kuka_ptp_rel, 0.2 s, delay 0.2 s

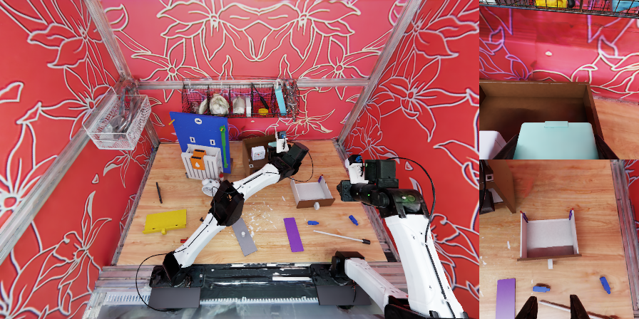R joints -1 50 66 -66 -2 -2, 226 -309 268, 64 0 -76, 0 -100 0, 29. L joints -53 147 139 -24 -59 -29, 497 -105 212, 95 18 -27, 19 -98 2, 58. Camera -153 63 862, 66 0 -75, -1 -100 -1

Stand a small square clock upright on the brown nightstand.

R: GRIP(29.9)
L: PTP_REL {A1 -0.01, A2 -0.32, A3 -0.57, A4 0.27, A5 -0.02, A6 -0.01}
L: GRIP(52.2)
